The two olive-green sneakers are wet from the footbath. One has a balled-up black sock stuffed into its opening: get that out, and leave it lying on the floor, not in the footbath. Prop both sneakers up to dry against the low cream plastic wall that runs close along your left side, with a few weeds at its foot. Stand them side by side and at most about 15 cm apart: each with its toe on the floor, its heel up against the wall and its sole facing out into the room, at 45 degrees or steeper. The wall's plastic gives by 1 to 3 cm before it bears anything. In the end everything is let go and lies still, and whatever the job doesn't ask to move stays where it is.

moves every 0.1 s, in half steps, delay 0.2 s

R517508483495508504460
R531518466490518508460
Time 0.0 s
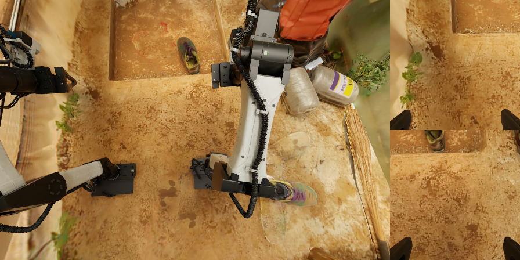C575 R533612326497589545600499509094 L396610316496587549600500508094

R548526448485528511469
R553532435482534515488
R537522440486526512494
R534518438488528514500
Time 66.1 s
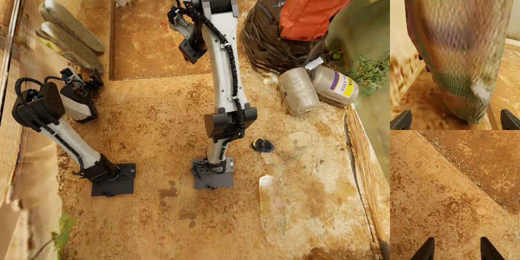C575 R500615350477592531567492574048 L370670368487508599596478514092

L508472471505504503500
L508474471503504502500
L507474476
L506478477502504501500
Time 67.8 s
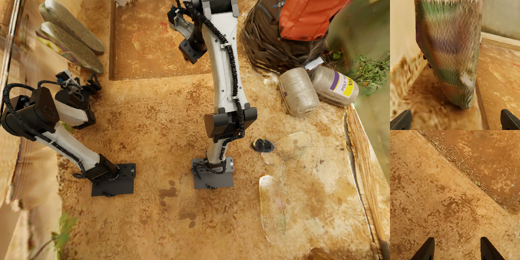C575 R500615350477592531567492574048 L372666362488510599596477514092

L502492501
L500492500
L500492500
L500492500
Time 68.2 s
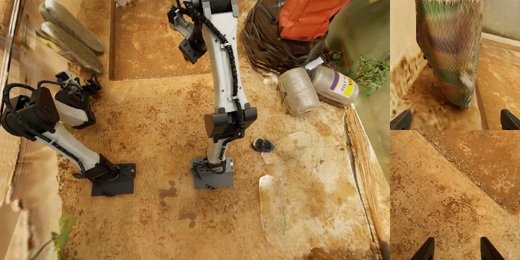C575 R500615350477592531567492574048 L372666362488510599596477514092

L502492501
L500492500
L500492500
L500492500
L502492501
L502492501
L500492500
L500496500
hold
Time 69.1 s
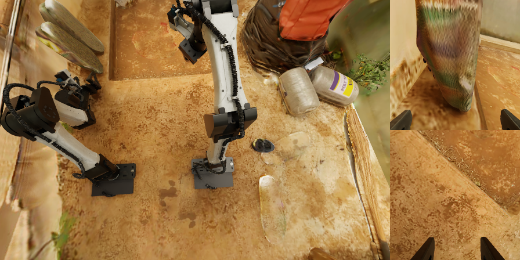C575 R500615350477592531567492574048 L372665362488508599596477514092

done
